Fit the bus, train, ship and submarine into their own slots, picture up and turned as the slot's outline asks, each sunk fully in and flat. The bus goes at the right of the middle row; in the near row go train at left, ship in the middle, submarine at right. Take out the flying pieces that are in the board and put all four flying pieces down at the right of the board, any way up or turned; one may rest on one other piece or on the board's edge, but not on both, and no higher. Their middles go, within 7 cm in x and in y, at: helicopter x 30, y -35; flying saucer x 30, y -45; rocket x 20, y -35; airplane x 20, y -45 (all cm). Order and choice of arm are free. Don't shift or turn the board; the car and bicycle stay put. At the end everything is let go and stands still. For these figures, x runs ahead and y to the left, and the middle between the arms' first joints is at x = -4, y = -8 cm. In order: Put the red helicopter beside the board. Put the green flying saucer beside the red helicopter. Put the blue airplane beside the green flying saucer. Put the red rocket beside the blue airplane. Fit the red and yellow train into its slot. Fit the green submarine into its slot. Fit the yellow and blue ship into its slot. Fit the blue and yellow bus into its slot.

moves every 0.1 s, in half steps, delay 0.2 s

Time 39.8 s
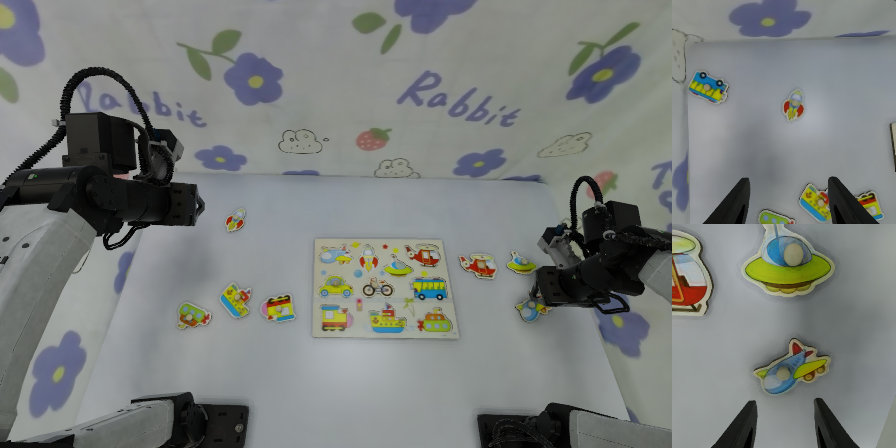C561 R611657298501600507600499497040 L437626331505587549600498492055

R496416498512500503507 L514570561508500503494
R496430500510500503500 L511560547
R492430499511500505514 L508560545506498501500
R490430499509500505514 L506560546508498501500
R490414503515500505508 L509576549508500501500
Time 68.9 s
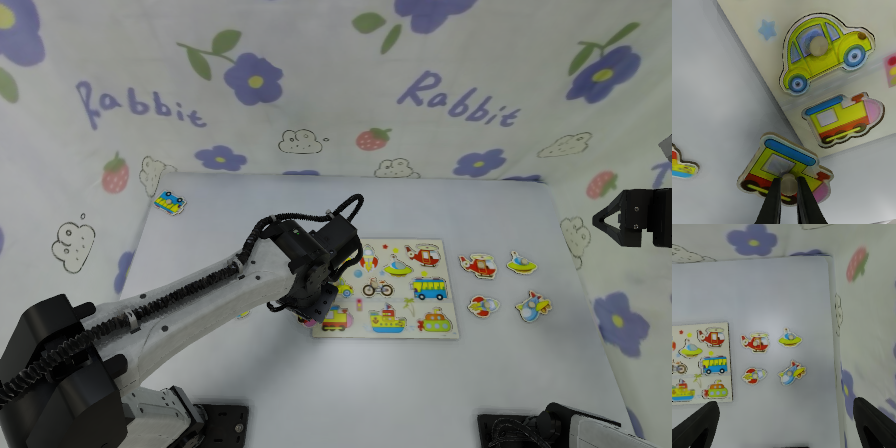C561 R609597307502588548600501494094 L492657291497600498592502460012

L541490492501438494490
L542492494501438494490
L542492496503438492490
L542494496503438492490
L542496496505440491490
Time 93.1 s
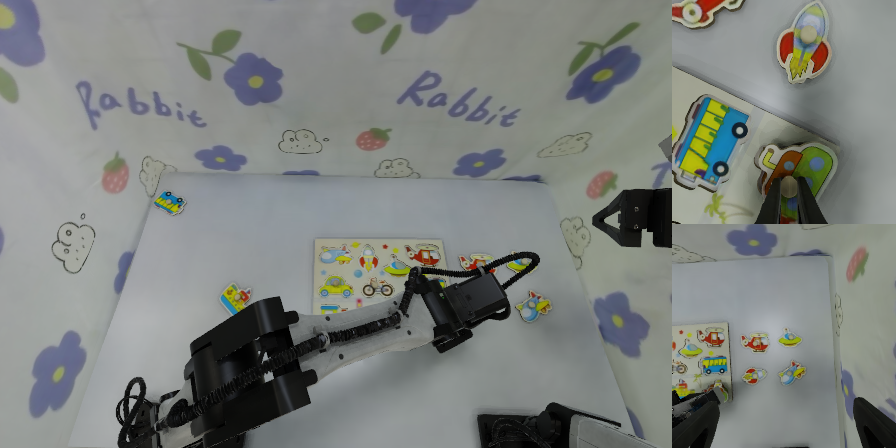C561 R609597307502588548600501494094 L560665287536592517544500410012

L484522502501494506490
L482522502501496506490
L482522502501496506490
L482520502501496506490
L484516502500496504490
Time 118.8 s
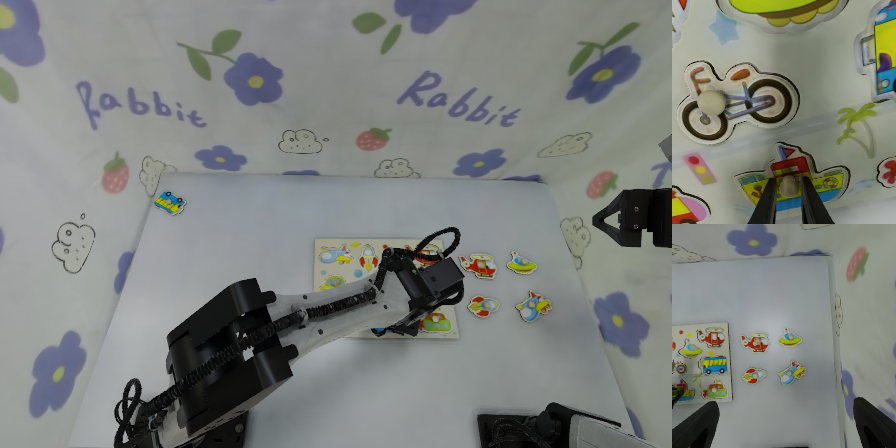C561 R609597307502588548600501494094 L532670289504600508595499470029

L494496503
L494496503
L496482504502498498500
L500470504504498496500
L504452504505500491500
L507432505507500487500
L490406517511488487500
L472378527515478487500
L454378541519470484500
L437392554523464486500
L419418560523462490500
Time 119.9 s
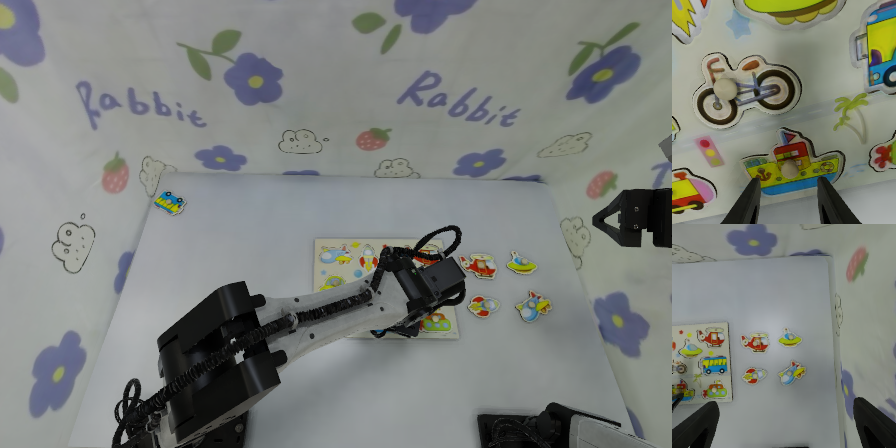C561 R609597307502588548600501494094 L530665288504599510596498474041

L409446559522462496500
L411456557522462496500
L415456558524464494500
L446452547521474490500
L453450553525474488500
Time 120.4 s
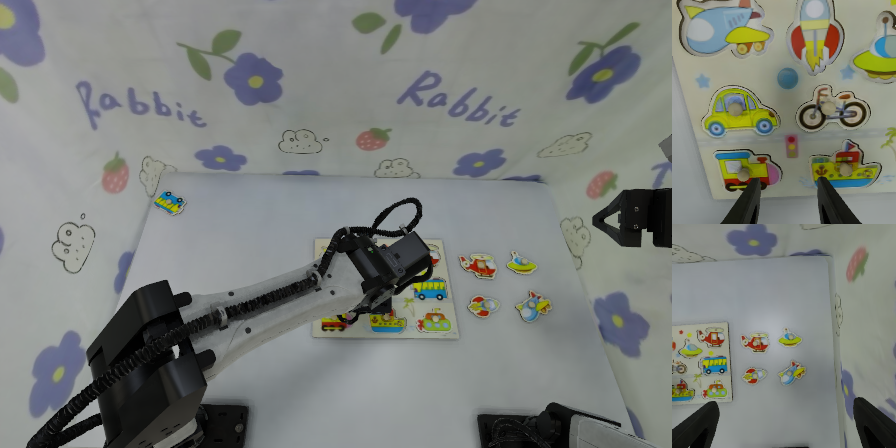C561 R609597307502588548600501494094 L512658297499598518600502498041

L449452555525472488500
L431456561527466489500
L449454553525474490500
L451454555527474489500
L447454557527474491500
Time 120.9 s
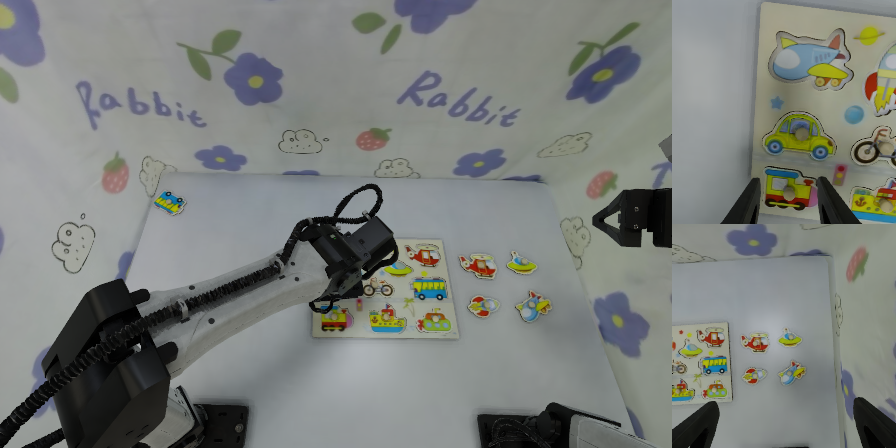C561 R609597307502588548600501494094 L499657304493597523599503515041

L428456563527468493500
L447456553526474494500
L447456553527474493500
L443456554528474495500
L425456561530468495500
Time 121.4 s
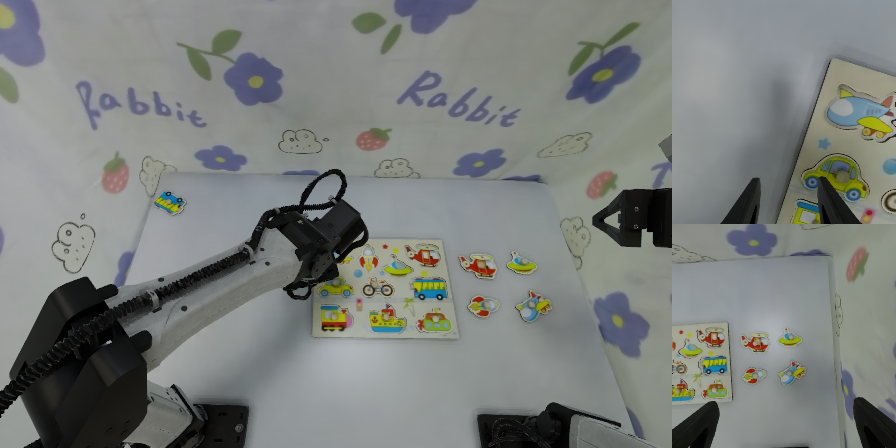C561 R609597307502588548600501494094 L488657310488596526595504530041

L441454554528474495500
L443454552528474497500
L441454554528474499500
L425456561528468499500
L439458552526474500500
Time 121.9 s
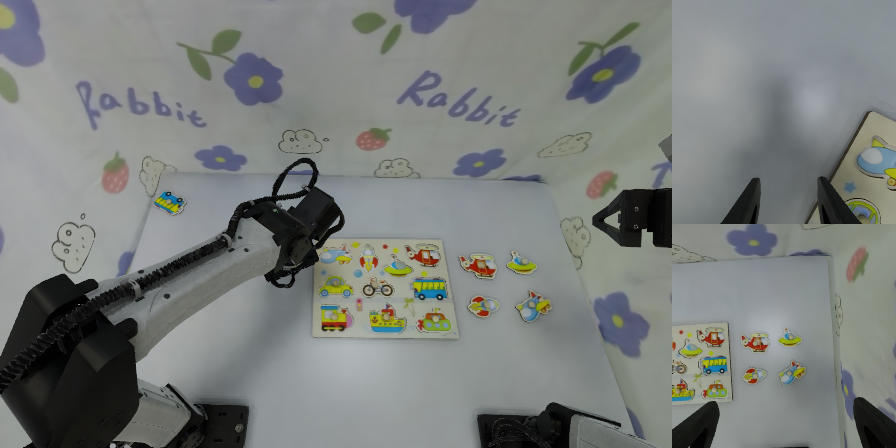C561 R609597307502588548600501494094 L477656317481594529589505545041

L438458550526474502500
L437460552526474504500
L423462560529470505500
L437462552526474504500
L437464554525474506500
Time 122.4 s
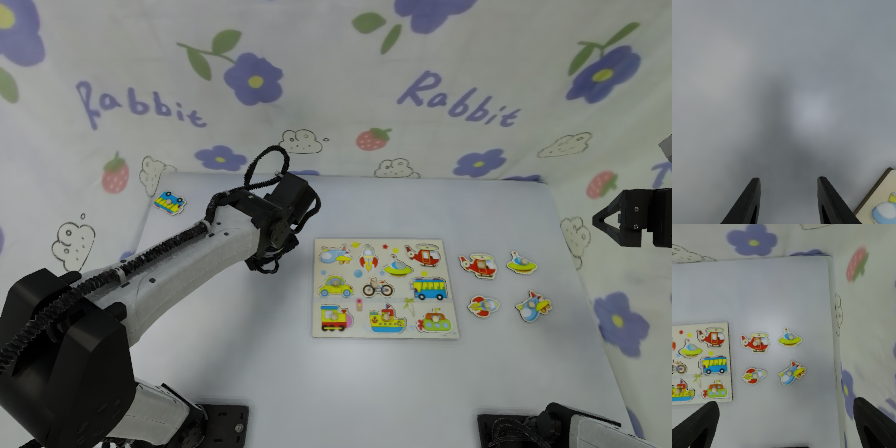C561 R609597307502588548600501494094 L465655323473592530581505559041

L435466556523474506500
L420468566525468508500
L437464560525474508500
L442462564525474508500
L438458566525474510500
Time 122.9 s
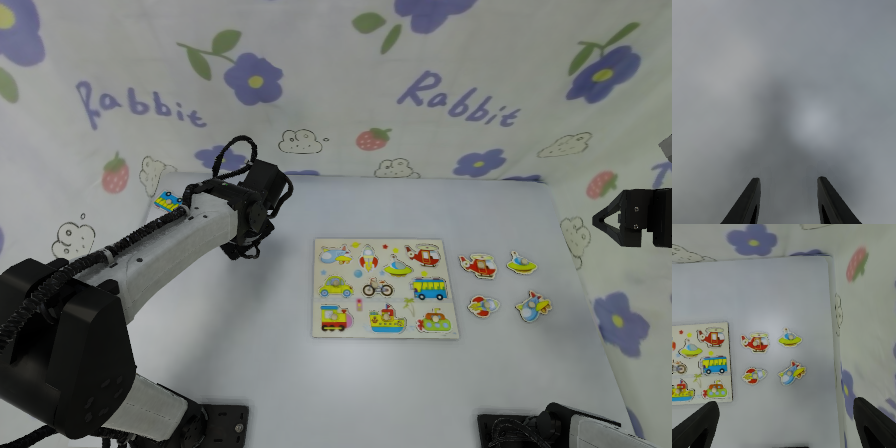C561 R609597307502588548600501494094 L450656329463589527568506573041

L421460574525468512500
L433462557523474510500
L433462557521474512500
L431460559521472512500
L416460568523466514500
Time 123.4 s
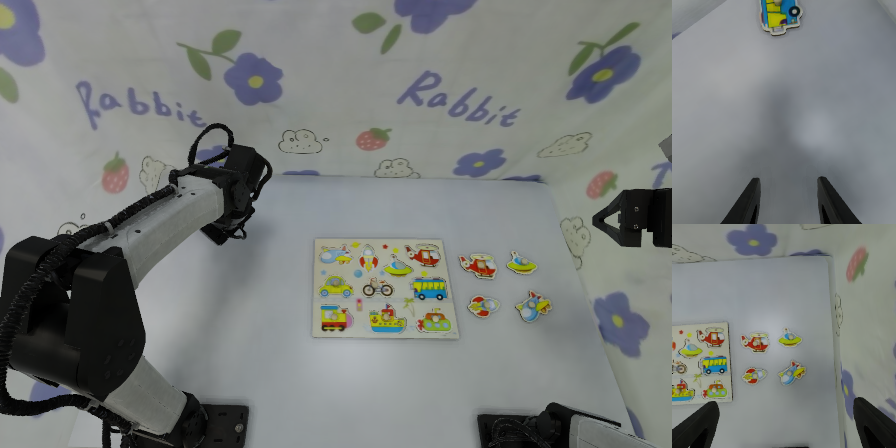C561 R609597307502588548600501494094 L439655336455586525556505583041

L428462549519472512500
L428464541515474515500
L426464543514472517500
L413466553514468517500
L425468537511474515500
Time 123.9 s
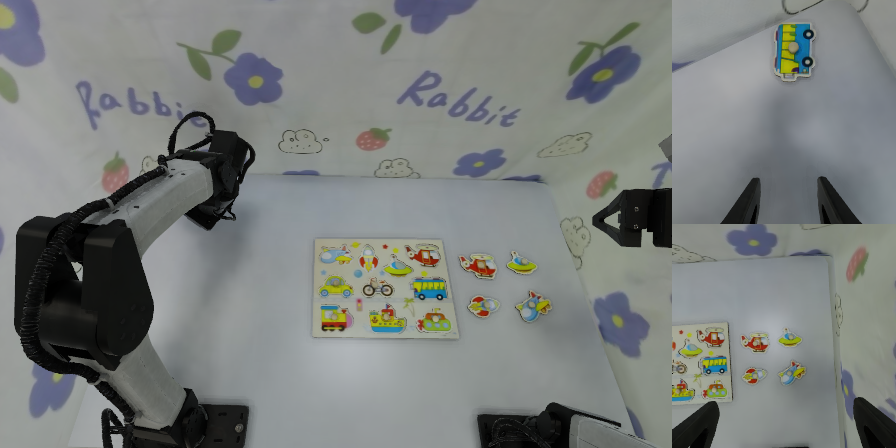C561 R609597307502588548600501494094 L429655344448582522543503590041

L425472531510472517500
L423476533510472517500
L414478544510468519500
L426478529508474517500
L434482520508474517500
